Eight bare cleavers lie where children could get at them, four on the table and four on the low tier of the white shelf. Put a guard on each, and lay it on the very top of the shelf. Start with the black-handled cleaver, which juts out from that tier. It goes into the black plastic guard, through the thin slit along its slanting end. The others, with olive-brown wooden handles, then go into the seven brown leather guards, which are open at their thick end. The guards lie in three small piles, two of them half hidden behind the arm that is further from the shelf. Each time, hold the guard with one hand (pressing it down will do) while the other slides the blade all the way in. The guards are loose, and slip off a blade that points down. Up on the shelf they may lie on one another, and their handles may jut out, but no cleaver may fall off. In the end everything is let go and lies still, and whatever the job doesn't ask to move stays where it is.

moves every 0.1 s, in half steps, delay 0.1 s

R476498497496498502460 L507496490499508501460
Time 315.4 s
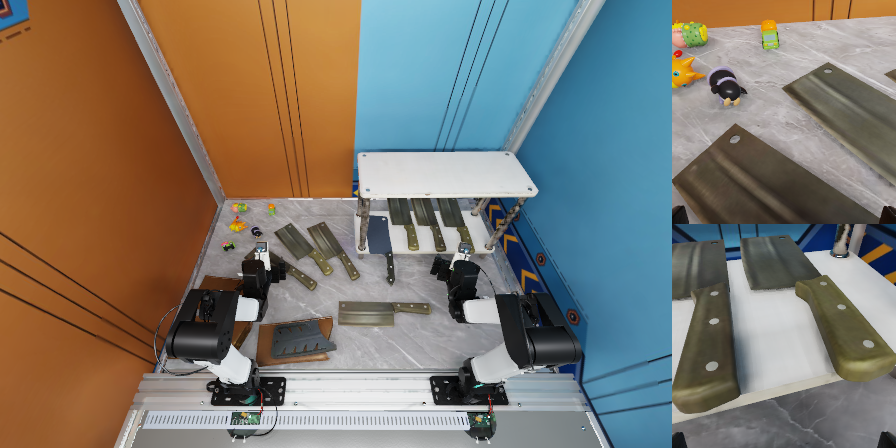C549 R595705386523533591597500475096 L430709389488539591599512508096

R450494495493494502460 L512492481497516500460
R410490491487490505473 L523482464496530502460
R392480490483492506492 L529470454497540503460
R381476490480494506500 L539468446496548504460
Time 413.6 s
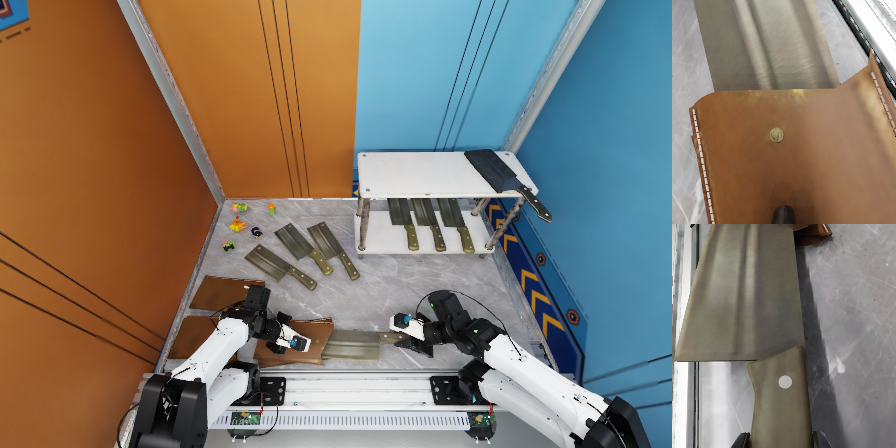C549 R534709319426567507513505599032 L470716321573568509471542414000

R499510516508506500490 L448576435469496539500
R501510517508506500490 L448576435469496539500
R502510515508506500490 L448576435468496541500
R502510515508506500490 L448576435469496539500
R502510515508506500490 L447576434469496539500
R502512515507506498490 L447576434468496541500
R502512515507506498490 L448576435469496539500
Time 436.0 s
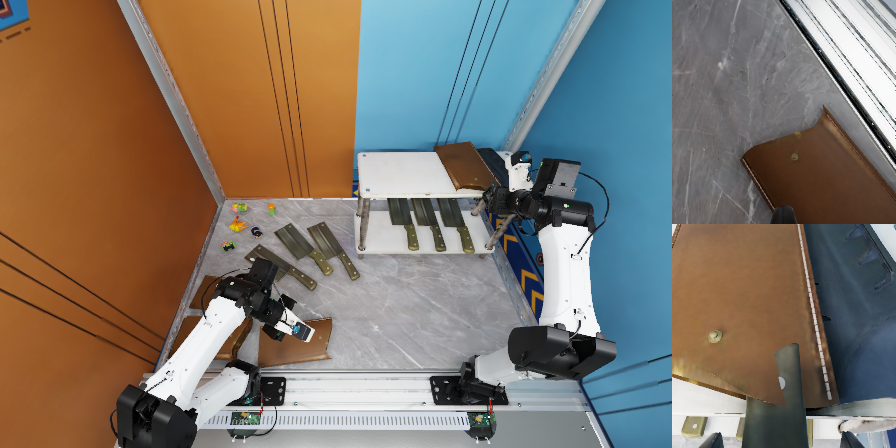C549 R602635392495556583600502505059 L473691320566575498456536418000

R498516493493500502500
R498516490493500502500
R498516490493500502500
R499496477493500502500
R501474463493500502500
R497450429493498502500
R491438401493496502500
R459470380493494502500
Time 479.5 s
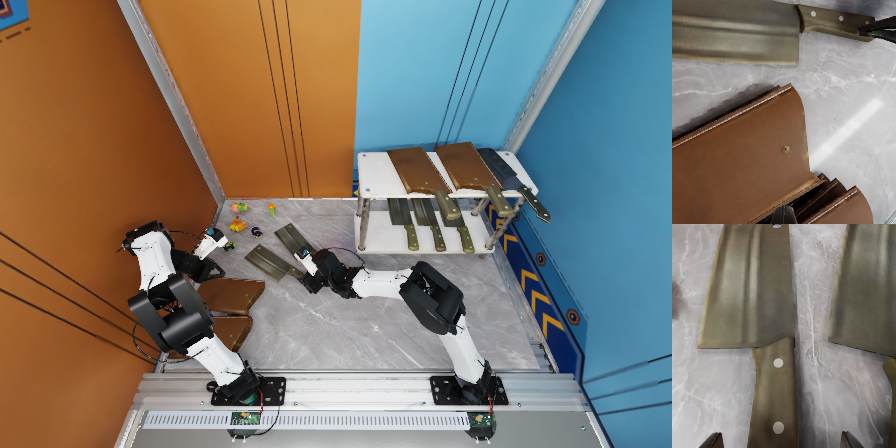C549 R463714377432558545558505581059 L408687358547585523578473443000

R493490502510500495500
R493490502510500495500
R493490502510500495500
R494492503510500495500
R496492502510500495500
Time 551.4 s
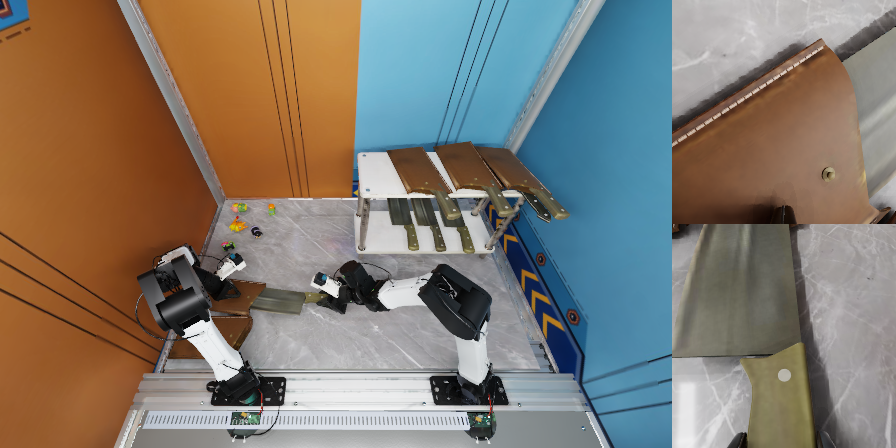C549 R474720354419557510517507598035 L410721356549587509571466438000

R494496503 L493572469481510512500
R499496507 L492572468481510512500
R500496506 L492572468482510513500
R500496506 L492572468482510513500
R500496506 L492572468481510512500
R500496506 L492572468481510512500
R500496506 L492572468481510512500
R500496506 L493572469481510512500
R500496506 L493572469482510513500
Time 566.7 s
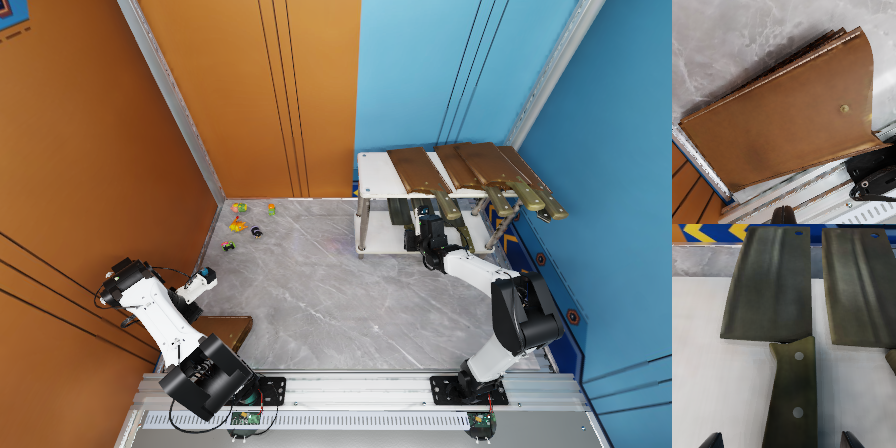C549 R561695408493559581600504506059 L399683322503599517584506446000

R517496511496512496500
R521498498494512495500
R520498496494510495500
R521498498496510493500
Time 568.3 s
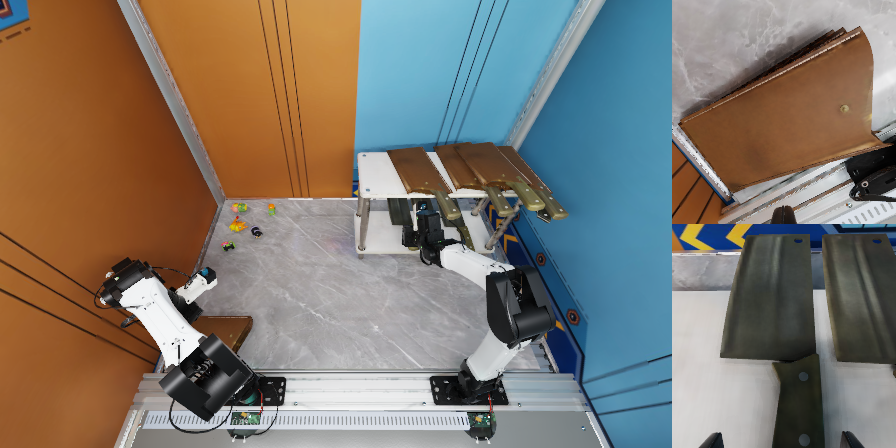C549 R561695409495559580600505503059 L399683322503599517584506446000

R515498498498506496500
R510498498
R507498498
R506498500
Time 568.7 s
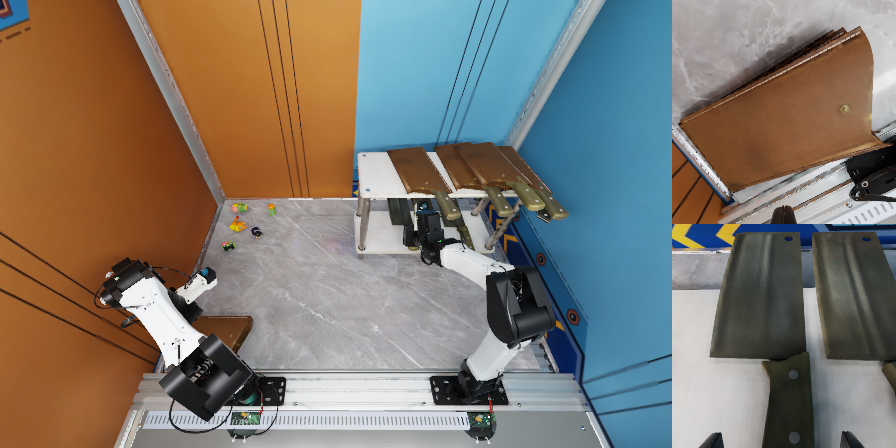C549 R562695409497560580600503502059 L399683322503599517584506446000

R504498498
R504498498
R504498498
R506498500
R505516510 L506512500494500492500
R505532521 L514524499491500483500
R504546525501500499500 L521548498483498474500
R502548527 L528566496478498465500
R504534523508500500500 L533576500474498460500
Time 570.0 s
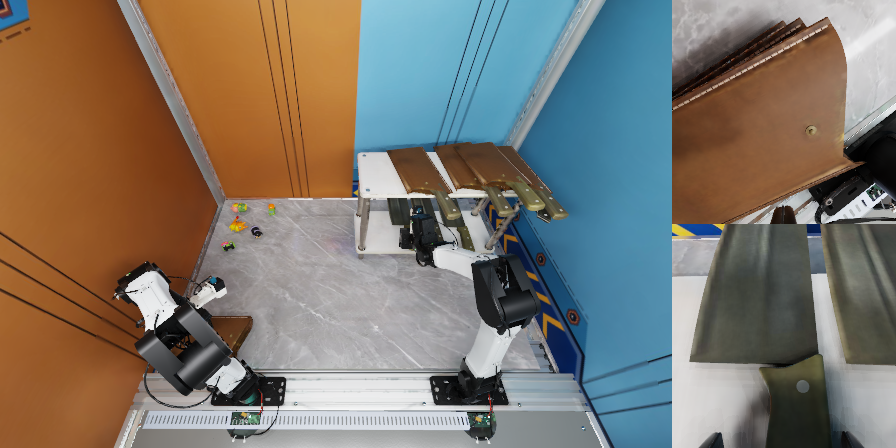C549 R561705413497560580600503501059 L406702319533594493580469449000

R508512497 L517562508482496475500
R510514495 L512544508491496486500
R510514495 L510532507495496490500
R510514495 L511522502498498493500
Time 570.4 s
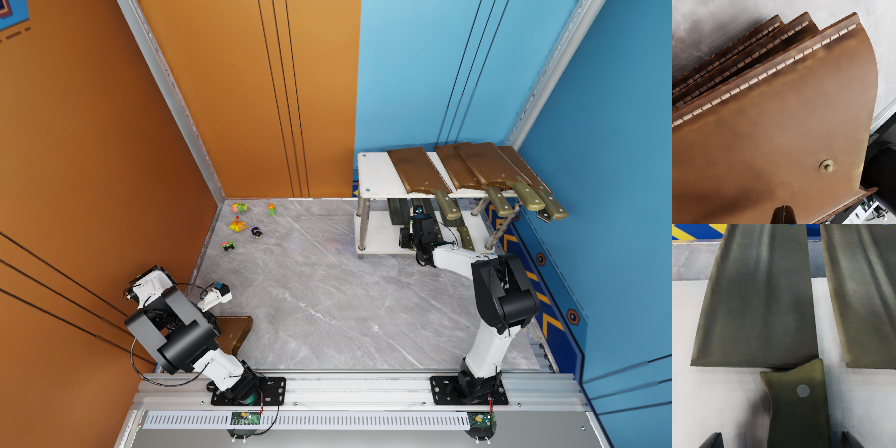C549 R561704414497559581600503501059 L407710319540591487578459452000

R510514495 L513518501497498492500
R510514495 L511520502497498492500
R510514495 L509522505498498493500
R508514494 L507526507500498494500
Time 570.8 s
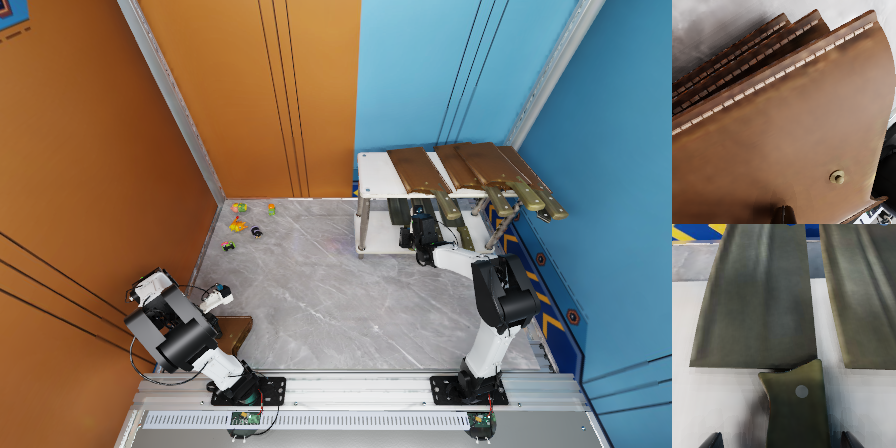C549 R562704414497559581600503501059 L408712319540590486577458453000

R505512494 L506532508
R500506497 L506530508
L506528508
L506528508
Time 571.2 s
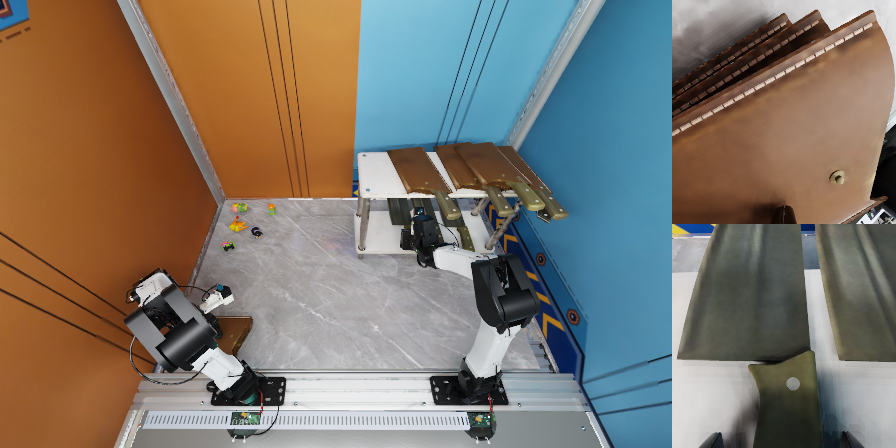C549 R563706413498559580600503501059 L408712319541590486577458453000

L506526508
L506526508
L506526508
L506526508
L506526508
L506526508
L506526508
L506526508
R500500500500498500460 L506526508
R500500500500498500460 L506526508
R500500500500500500460 L506526508
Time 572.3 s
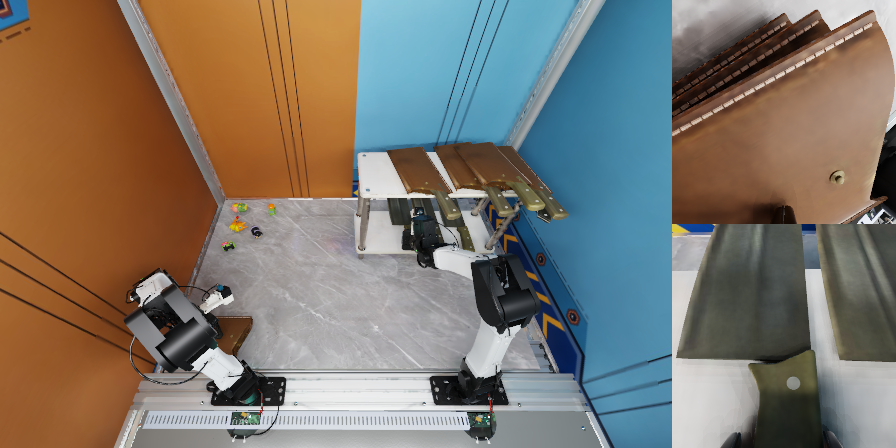C549 R563706413498559580600501501034 L408712319541590486577458453000

R496500499500498503466 L506526508
R496500499500498503466 L506526508
R496500499500498503466 L506526508
R496500499 L506526508
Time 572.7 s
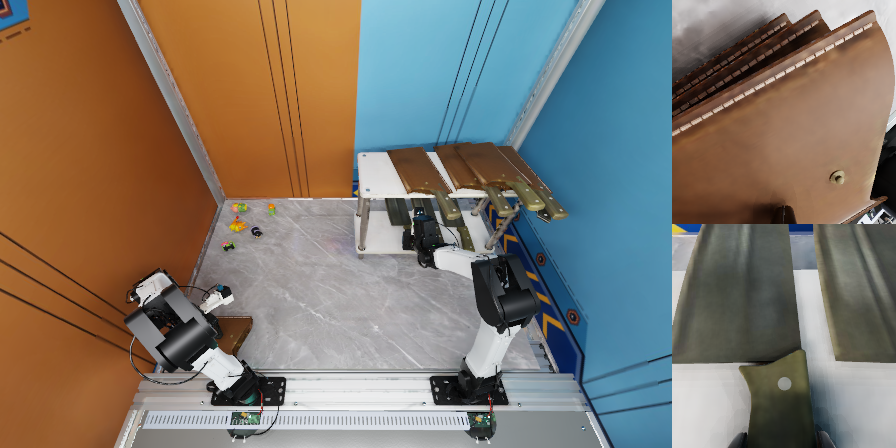C549 R563706413498559581600501501034 L408712319541590486577458453000

L506526508
L506526508
L506526508
R497484494506500500490 L506526508
R495470490511500500490 L506526508
R498448485518500498490 L506526508
R502424480525500496490 L506526508
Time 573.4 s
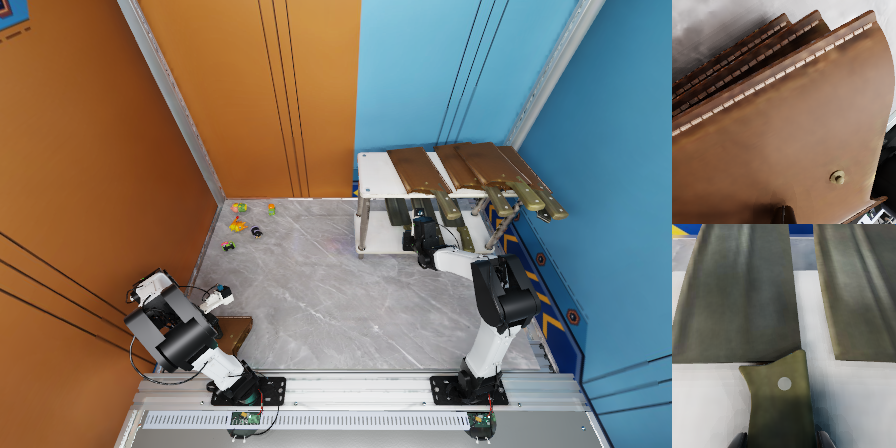C549 R564706412498558582600501502034 L408712319541590486577458453000

R499414486528502496490 L506526508
R499402499532502497490 L506526508
R499404513533504500490 L506526508
R501406520531504502490 L506526508
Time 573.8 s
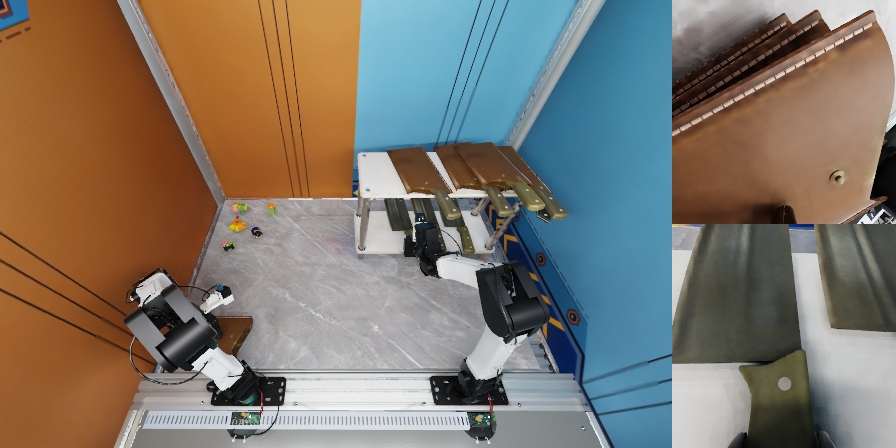C549 R563706406498558582600499504034 L408712319541590486577458453000

R501406525531506502490 L506526508
R500406527531506502490 L506526508
R500406527531506502490 L506526508
R500406527533504503490 L506526508
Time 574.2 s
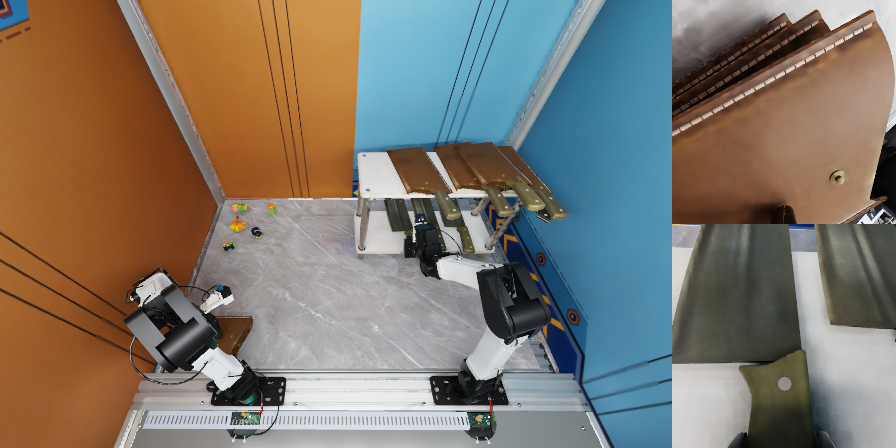C549 R563706406498558582600498503034 L408712319541590486577458453000

R500406527531504505490 L506526508
R500406527531504505490 L506526508
R500406527531504505490 L506526508
R500406527531504505490 L506526508
R500406527531504505490 L506526508
R501412525530506503490 L506526508
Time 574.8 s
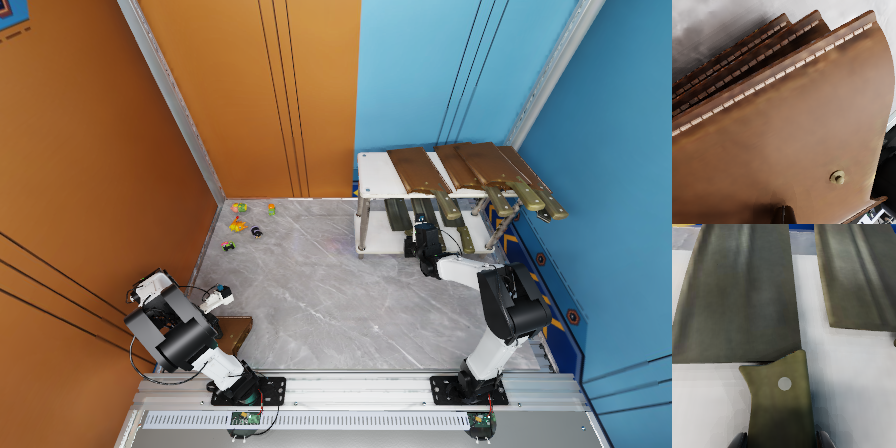C549 R564703406498556583600498504034 L408712319541590486577458453000

R499428524526504505490 L506526508
R498450523519504504490 L506526508
R496470519511502502490 L506526508
R496476516510502501490 L506526508
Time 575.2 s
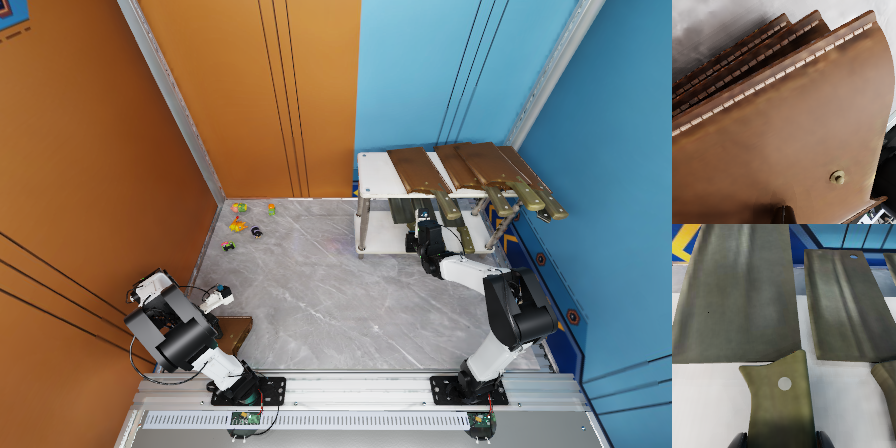C549 R564697408499550587600498502034 L408712319541590486577458453000

R496476516509502503490 L506526508
R495476514509500503490 L506526508
R494476516509500503490 L506526508
R495476514509500503490 L506526508
R494476516509500503490 L506526508
R494476516509500503490 L506526508
R495476514509500503490 L506526508
R495476514509500503490 L506526508
R494476516509500503490 L506526508
R494476516510500504490 L506526508
R495476514510500504490 L506526508
R494476516510500504490 L506526508
R494476516509500503490 L506526508
R495476514509500503490 L506526508
R504472493506496503490 L506526508
R512470470500490503490 L506526508
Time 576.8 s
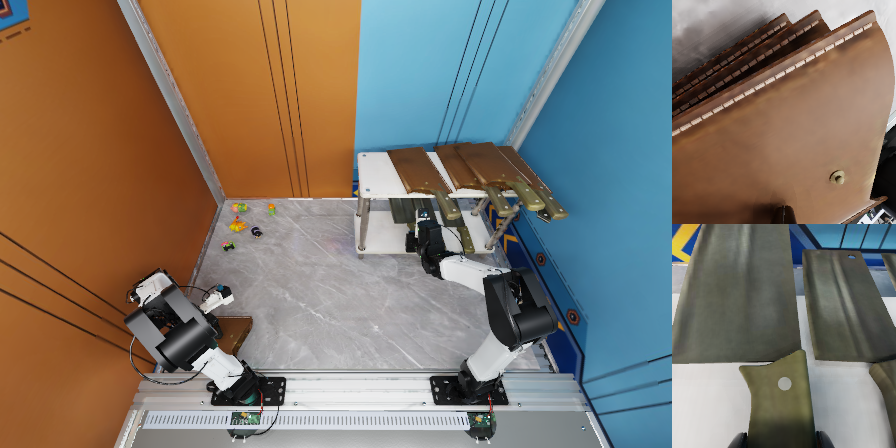C549 R564697408500550587600498502034 L408712319541590486577458453000

R524468430490480502490 L506526508
R533474397482470499490 L506526508
R538484374473464497490 L506526508
R530500362466458496490 L506526508
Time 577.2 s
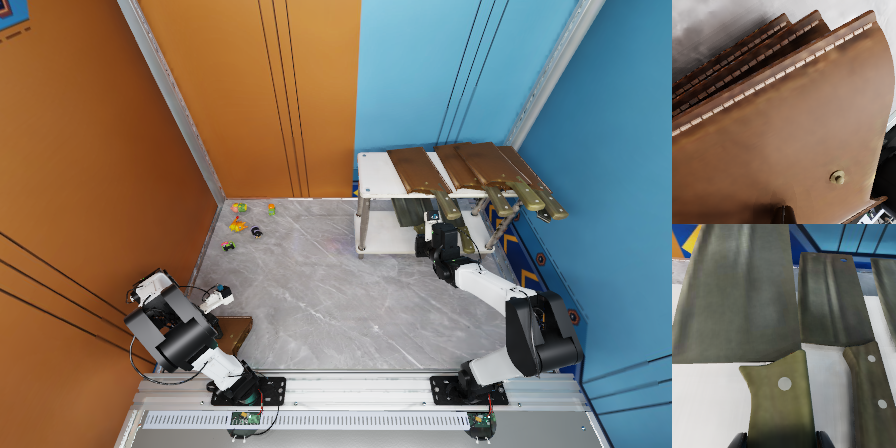C549 R571688395493551586599497510034 L408712319541590486577458453000

R516514356460452496490 L506526508
R506524350456446497490 L506526508
R492532347455442496490 L506526508
R479534344453440497490 L506526508
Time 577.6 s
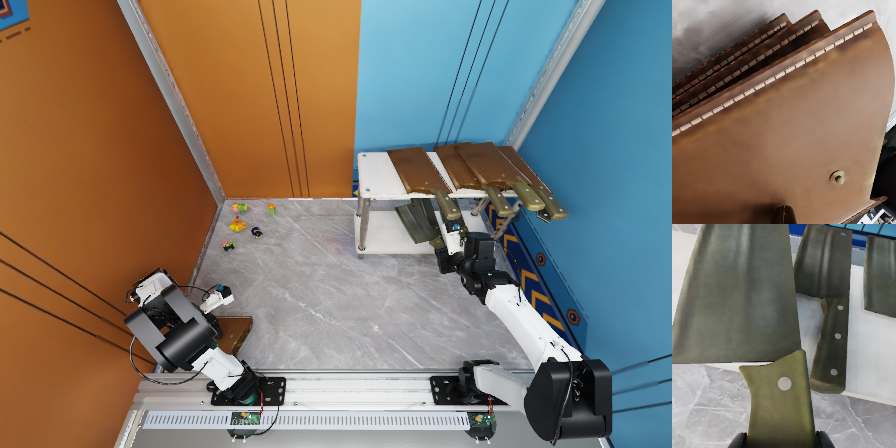C549 R578683375482562577596495527034 L408712319541590486577458453000

R452530349455436499490 L506526508
R435520355459434500490 L506526508
R410508370468434503490 L506526508
R394498382475434504490 L506526508
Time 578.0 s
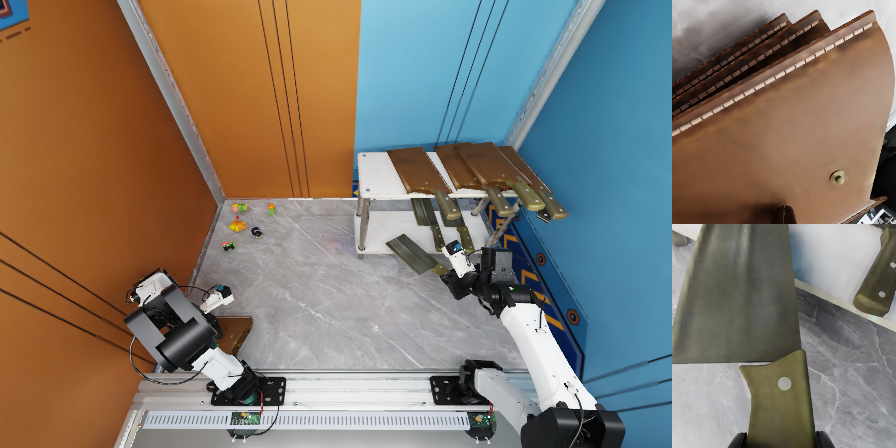C549 R574687355470575559586495551034 L408712319541590486577458453000

R372498400479436508490 L506526508
R361502415482440508490 L506526508
R360504430483448509490 L506526508
R365504443486458509490 L506526508
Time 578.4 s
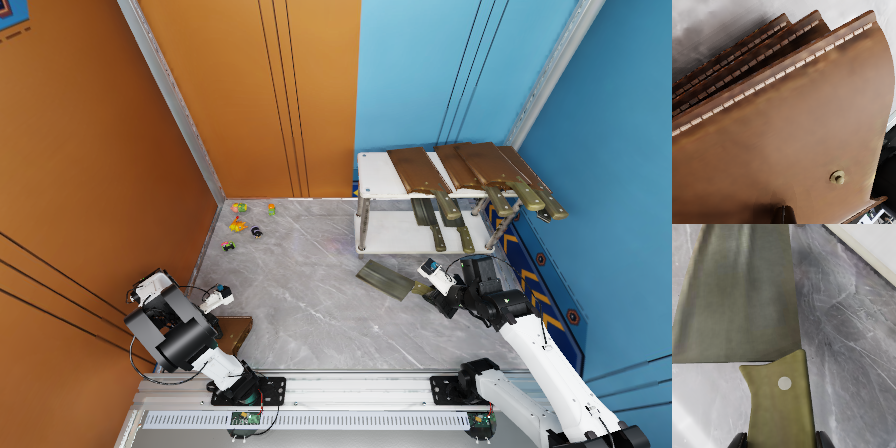C549 R552687342452577541561496579034 L408712319541590486577458453000

R368504457489466509490 L506526508
R366504465493470510490 L506526508
R362500470495472512490 L506526508
R359496470498470514490 L506526508
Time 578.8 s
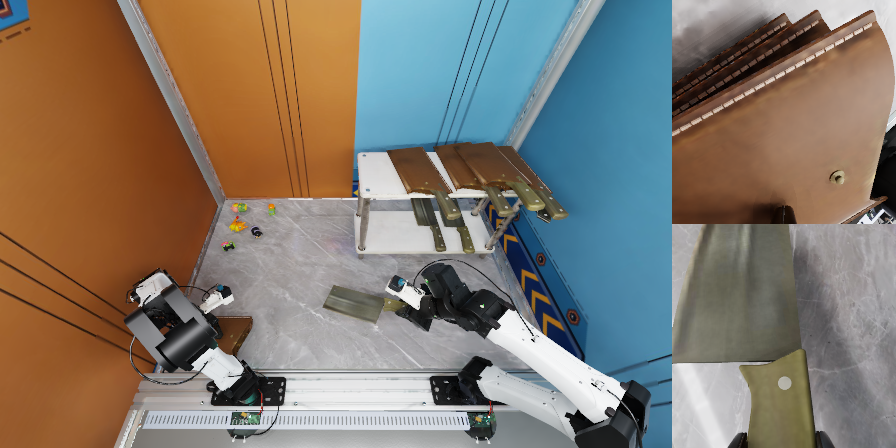C549 R531689332443578527540498591034 L408712319541590486577458453000

R356492470498470517490 L506526508
R350484470501468520490 L506526508
R346480475501470523490 L506526508
R345484476499472521490 L506526508
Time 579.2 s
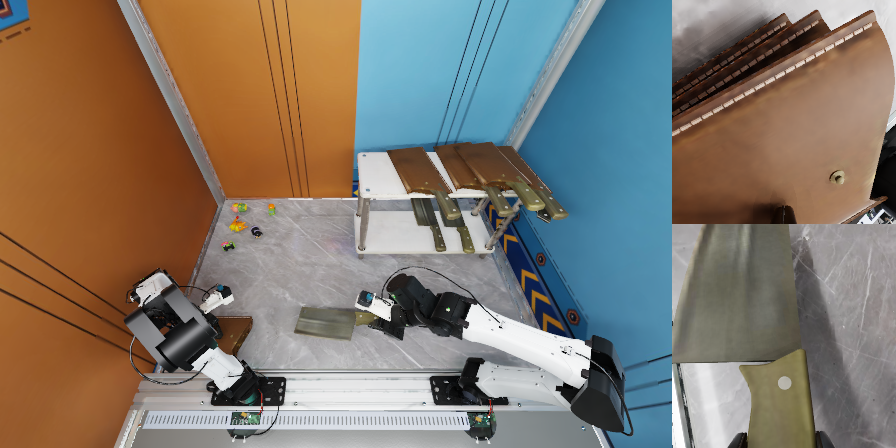C549 R511692326437576515522499598034 L408712319541590486577458453000

R362492484499478518490 L506526508
R379498489498484514490 L506526508
R405498496498490511490 L506526508
R421500503497496509490 L506526508
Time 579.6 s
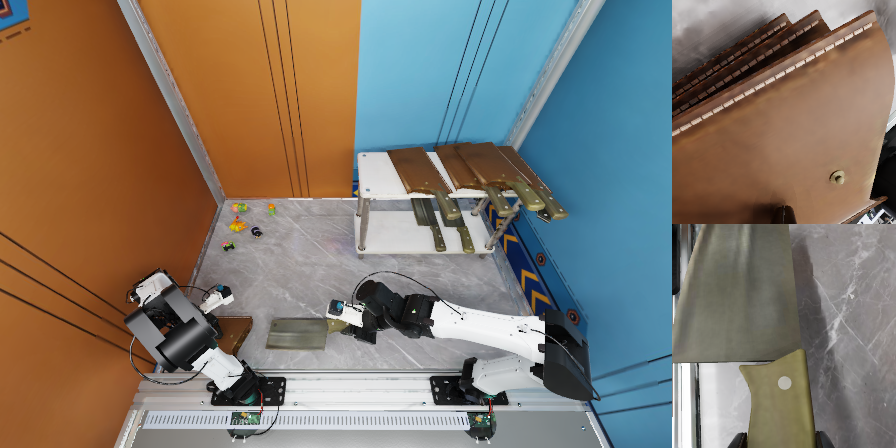C549 R493695323433574509511498599034 L408712319541590486577458453000

R445494503497498509490 L506526508
R462492503496500507490 L506526508
R473490500495500506490 L506526508
R474490498495500506490 L506526508
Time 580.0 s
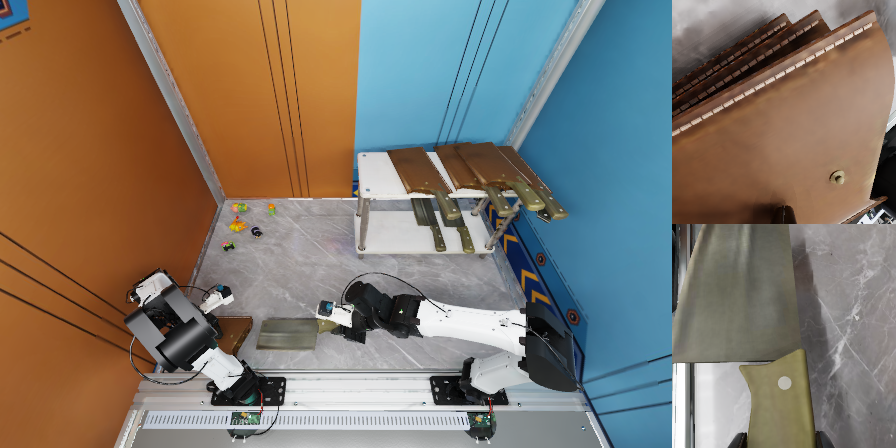C549 R489695324432573510511497599034 L408712319541590486577458453000

R476492497493498504490 L506526508
R476492497493498504490 L506526508
R477492495493498504490 L506526508
R477494495493498504490 L506526508
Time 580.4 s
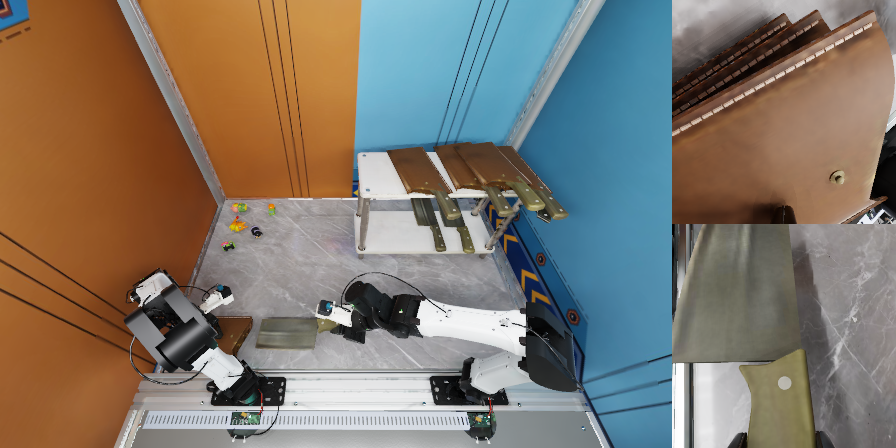C549 R489695324432573510512497599034 L408712319541590486577458453000

R479494497493498504490 L506526508
R479494497493498504490 L506526508
R479494497493498504490 L506526508
R479494497493498504490 L506526508
R479494497493498504490 L506526508
R480494495494498503490 L506526508
R487496493494496503490 L506526508
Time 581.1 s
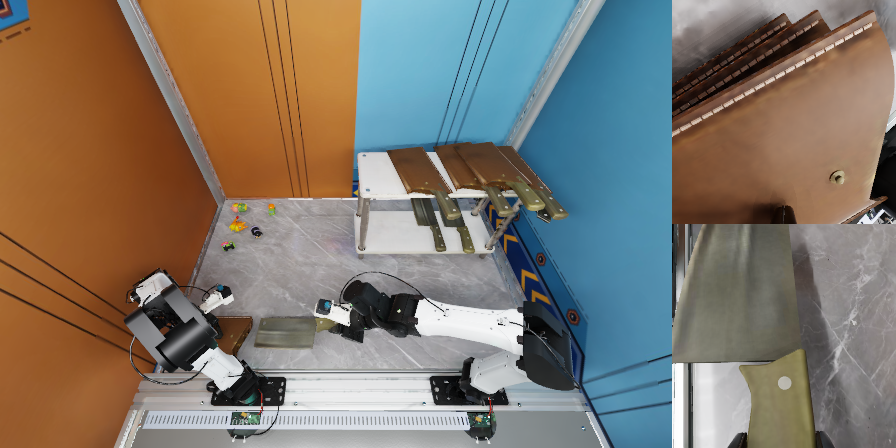C549 R487694325432572510512498599034 L408712319541590486577458453000

R491498492 L506526508
R497500492 L506526508
R496500493 L506526508
R497500494 L506526508
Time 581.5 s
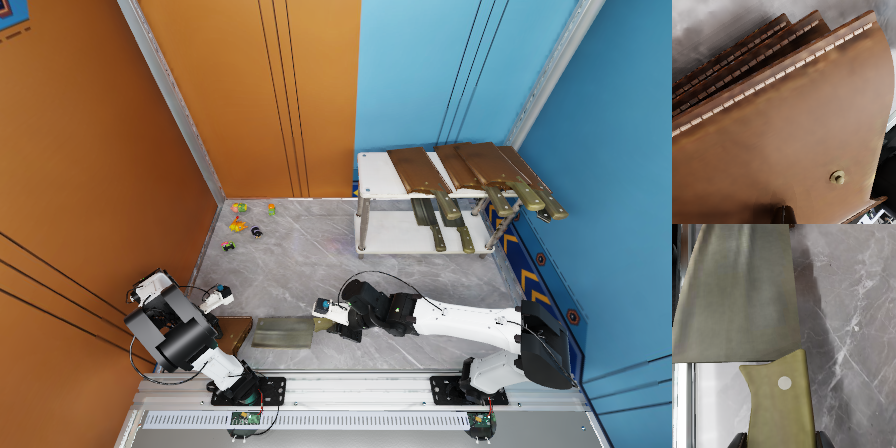C549 R487694324431572509512499599034 L408712319541590486577458453000

R497500494 L506526508
R497500494 L506526508
R497500494 L506526508
R497500494 L506526508
R497500494 L506526508
L506526508
L506526508
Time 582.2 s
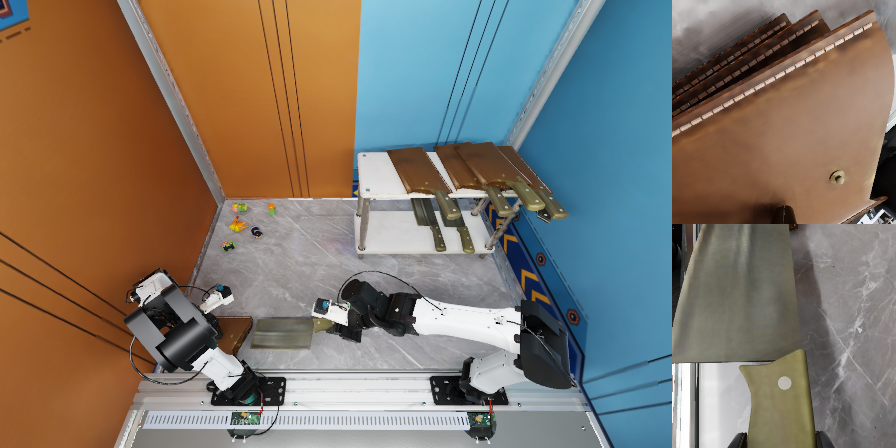C549 R486694324431572508511500599034 L408712319541590486577458453000

L506526508
L506526508
R490502499500502500490 L506526508
R479504499501504501490 L506526508
R472510495 L506526508
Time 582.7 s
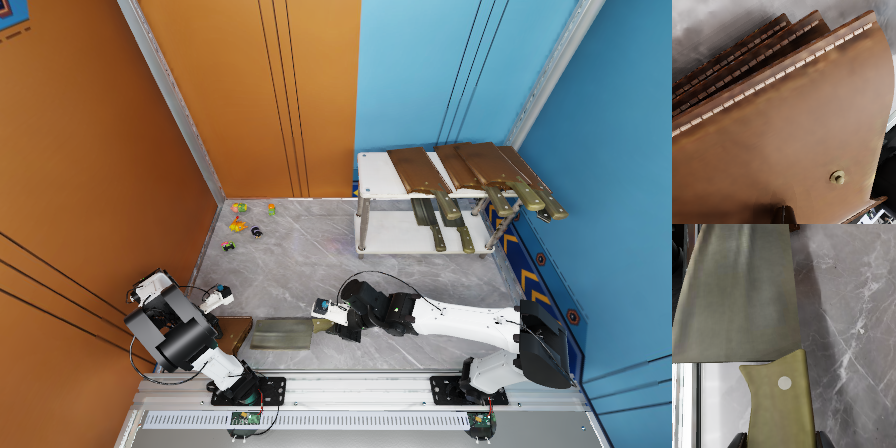C549 R485694323431572507511501599034 L408712319541590486577458453000

R472512495 L506526508
R475510501503504500490 L506526508
R475508507 L506526508
R482502511504504501490 L506526508
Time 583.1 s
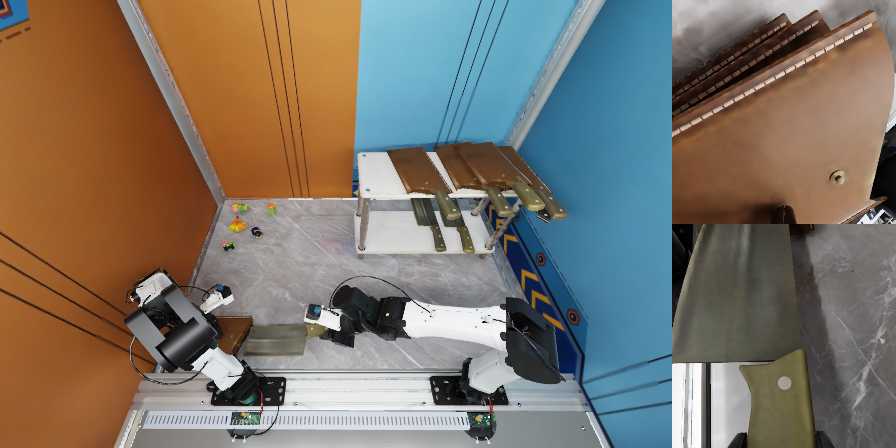C549 R481697321431572505510502600034 L408712319541590486577458453000

R489498512504504501490 L506526508
R498496511506504500490 L506526508
R499496510506504500490 L506526508
R500500508506504500490 L506526508
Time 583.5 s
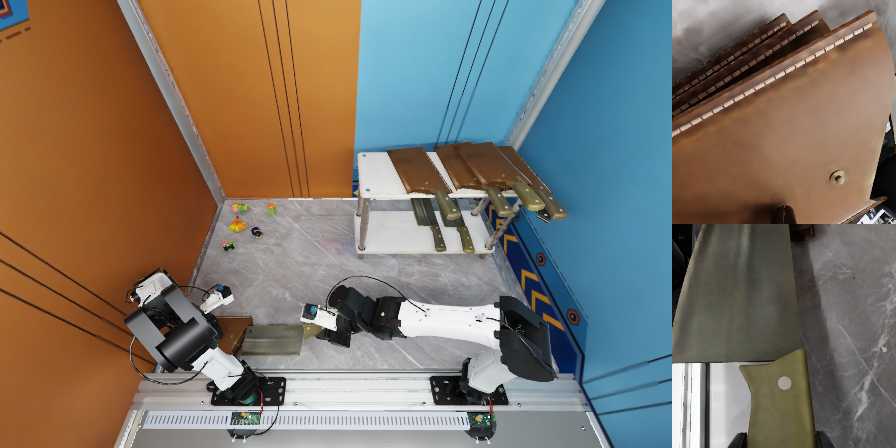C549 R479697321430572505510502600034 L408712319541590486577458453000

R503502508504504498490 L506526508
R503502508504504498490 L506526508
R503502508504504498490 L506526508
R503502508 L506526508
R503502508504504498490 L506526508
R503502508 L506526508
R503502506 L506526508
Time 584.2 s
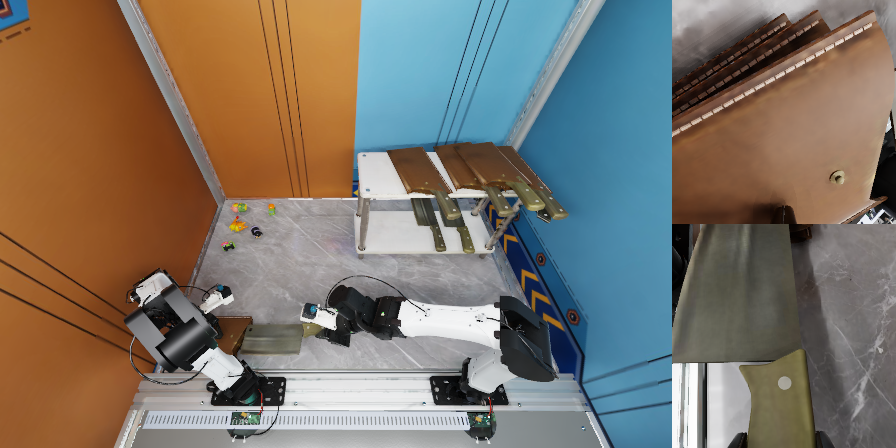C549 R479697322431572507511501599034 L408712319541590486577458453000

R502502504 L506526508
L506526508
L506526508
L506526508
R494502503 L506526508
R487504505 L506526508
R480504506 L506526508
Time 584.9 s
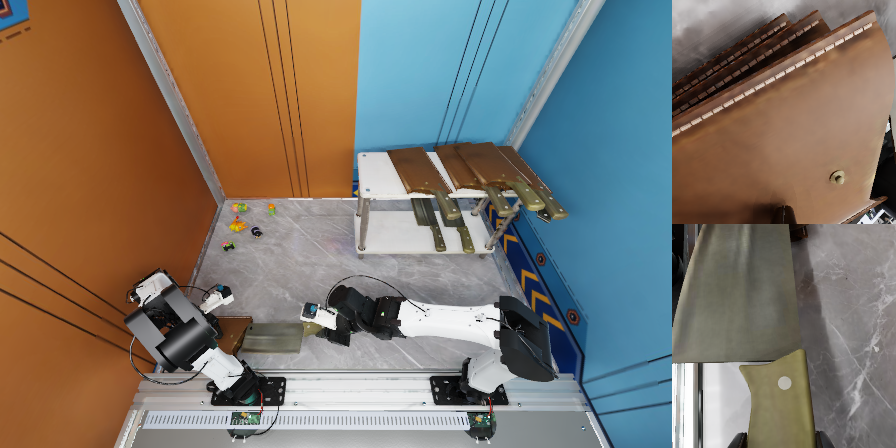C549 R479697322431572508511500599034 L408712319541590486577458453000

R478500506 L506526508
R475496504 L506526508
R475496501 L506526508
R475496501 L506526508
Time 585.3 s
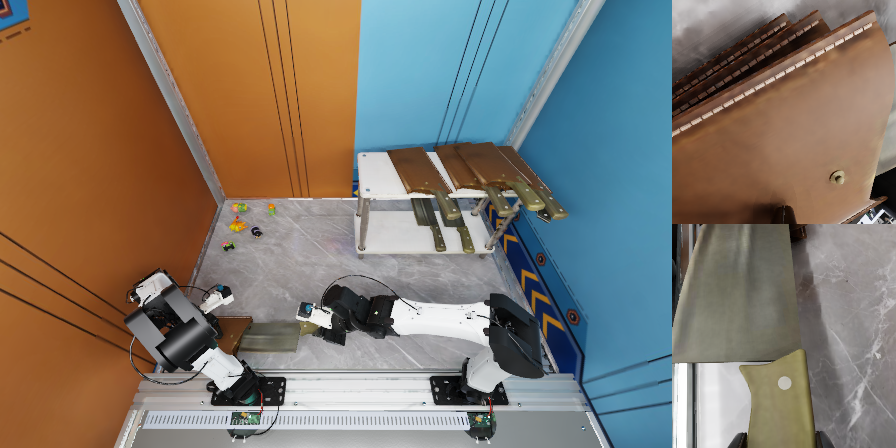C549 R476698323432572508511500599034 L408712319541590486577458453000

R476500502 L506526508
R477502504 L506526508
R477502504501500499490 L506526508
R477502501 L506526508
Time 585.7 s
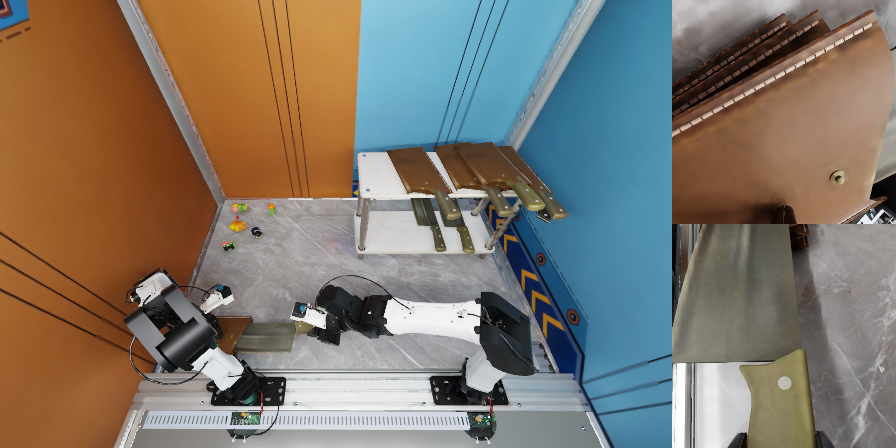C549 R472699323432573508511500599034 L408712319541590486577458453000

R476500499 L506526508
R487502499 L506526508
R496502499 L506526508
L506526508
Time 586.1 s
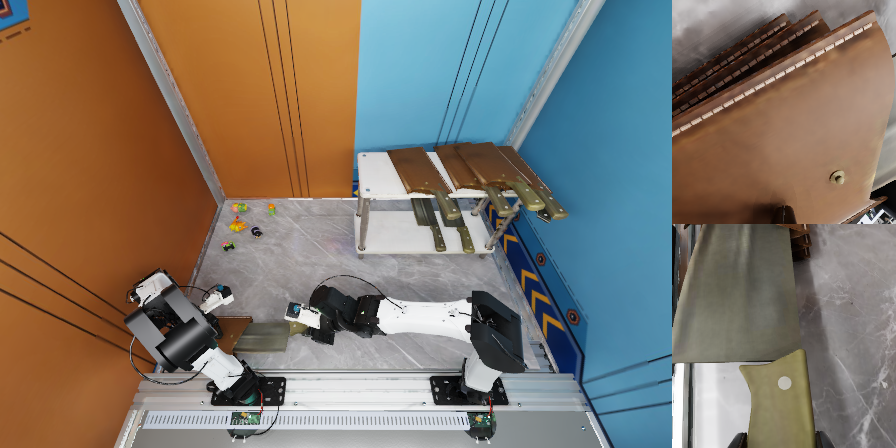C549 R469699323431572508511499599034 L408712319541590486577458453000

L506526508
L506526508
L506526508
L506526508
L506526508
R490504499497500500490 L506526508
R479508499494502503490 L506526508
R465514500494502503490 L506526508
R456518500495500506490 L506526508
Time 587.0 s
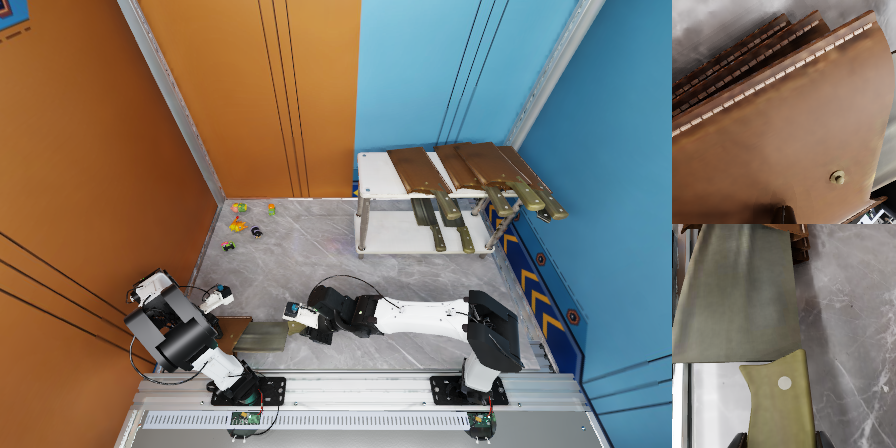C549 R467700324432572508512501599034 L408712319541590487577458453000

R442520501496500504490 L506526508
R435526500 L506526508
R424528500497498503490 L506526508
R421530500 L506526508
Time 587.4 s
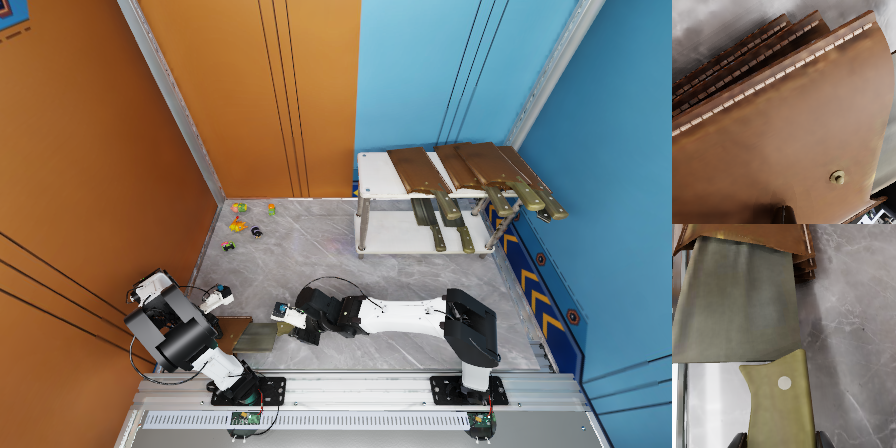C549 R456703324430571507512502599035 L408712319541590487577458453000

R422526504 L506526508
R422524504500500503490 L506526508
R431520504499500504490 L506526508
R436516504 L506526508
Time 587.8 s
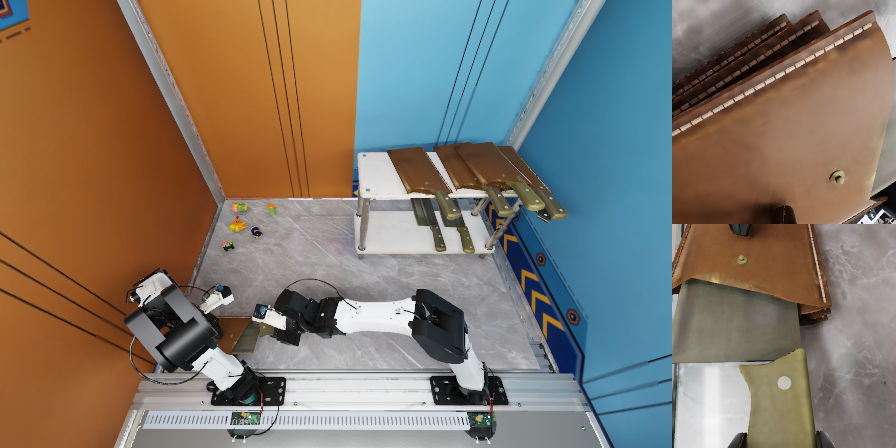C549 R442707325429570506511502599035 L408712319541590487577458453000

R452516505499500504490 L506526508
R463516504 L506526508
R477514501 L506526508
R482516499500500500490 L506526508
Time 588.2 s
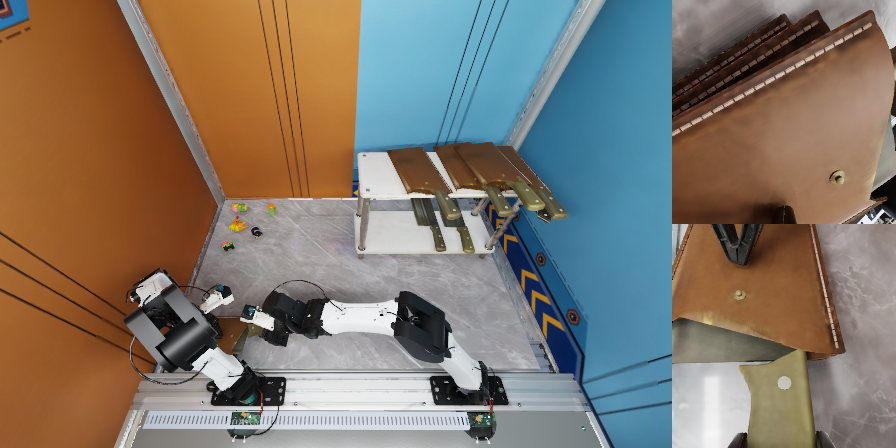C549 R436709325428569506511503599035 L408712319541590487577458453000

R487518499500500494490 L506526508
R494520497498500490490 L506526508
R493508499498500487490 L506526508
R493498499498500487490 L506526508
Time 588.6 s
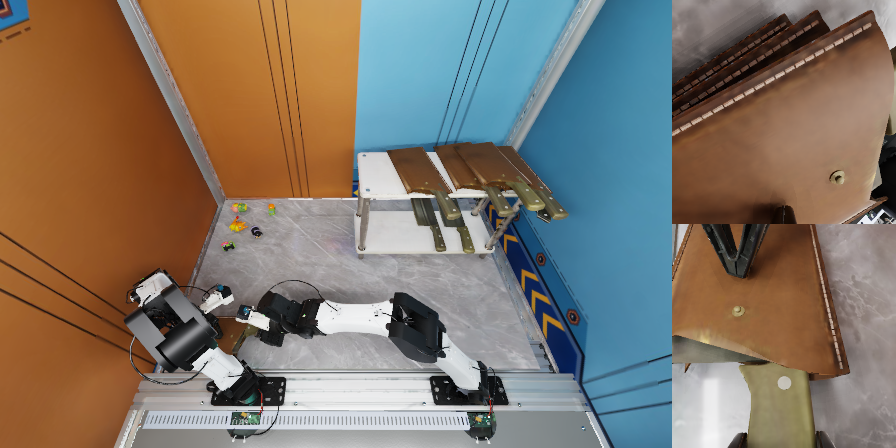C549 R433709325428570506511502599035 L408712319541590487577458453000

R489494500500500492490 L506526508
R484492499 L506526508
R479500499499502501490 L506526508
R476504499 L506528508
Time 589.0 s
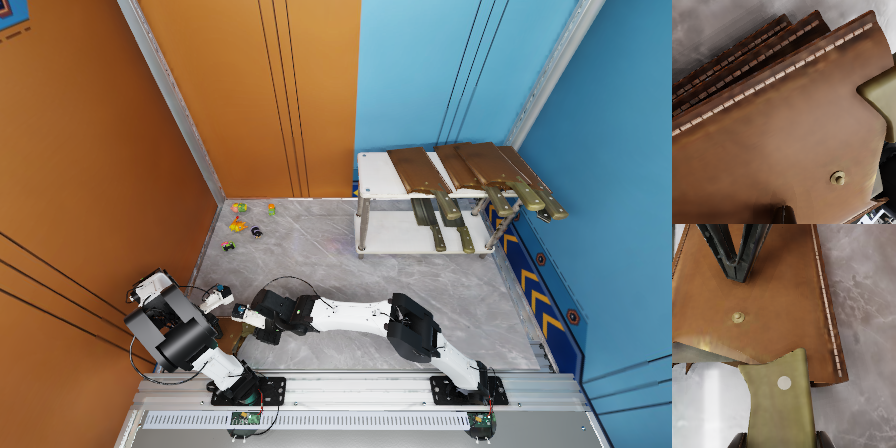C549 R432708326433574505510502599035 L408712319541590487577458453000

R469508501502502510490 L506526508
R463508501500502511490 L506526508
R462510500500502511490 L506526508
R459512500502502513490 L506528508
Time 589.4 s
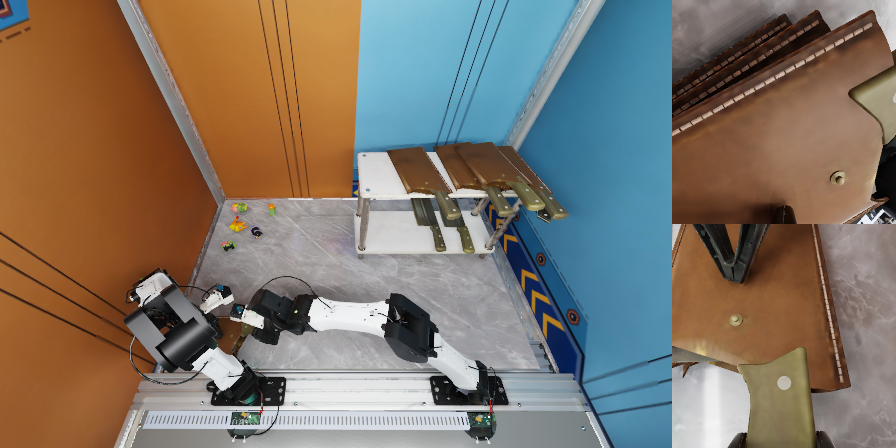C549 R430710326432573506511503599035 L408712319541590487577458453000

R470506500502500510490 L506526508
R483502501502500507490 L506526508
R485500502502500507490 L506526508
R485500502502500507490 L506526508
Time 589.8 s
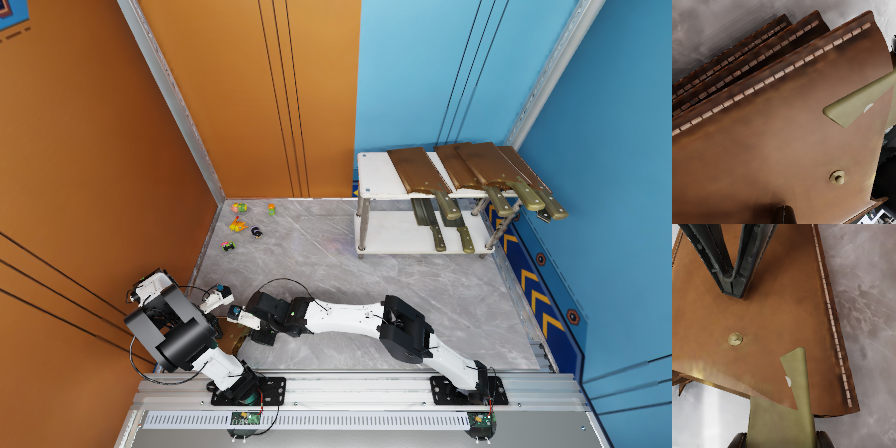C549 R428711326431572506511502599035 L408712319541590487577458453000

R486500501502500507490 L506526508
R486500501502500507490 L506526508
R486500501502500507490 L506526508
R486502501502500507490 L506526508
R486500501502500507490 L506526508
R486500501502500507490 L506526508
R486500501502500507490 L506526508
R486500501500500506490 L506526508
R486500501500500506490 L506526508
R486500501502500507490 L506526508
R493498502500500503490 L503506503500500497500
R501496501500500500490 L500484500500500500500
R501496501 L494468500504500507500
L487450499510500512500
L477426501519500523500
L470408497525502529500
R500482503502500510490 L460412499528502529500
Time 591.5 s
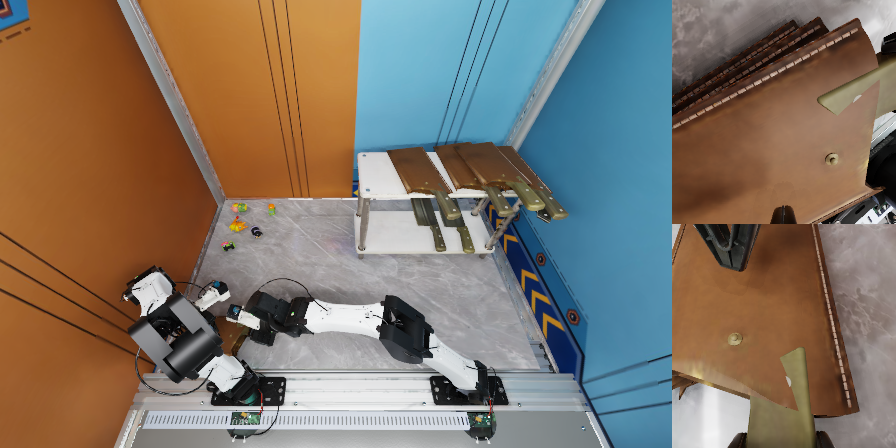C549 R428710326430572506511502599034 L404704321529596497582474449000

R495464506502502521490 L453422503529502527500
R501446520504504537490 L468440505530508517500
R511424532506508546490 L485450508534512510500
R529402557510512553490 L510452507534516502500
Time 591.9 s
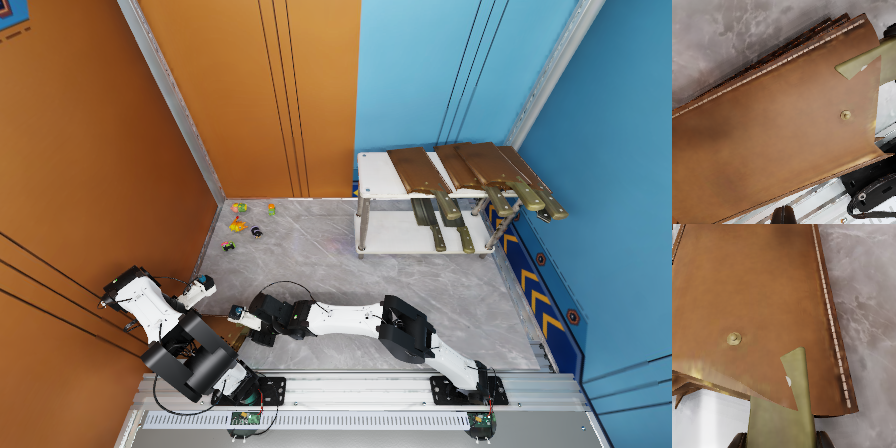C549 R428711326424565508512502599034 L397694321515598512584494447000

R538380585515518560490 L526448505532516497500
R552362617519524564490 L526460508523512496500
R557348635524530566490 L519472509515508495500
R563342641528532564490 L512484511510506495500
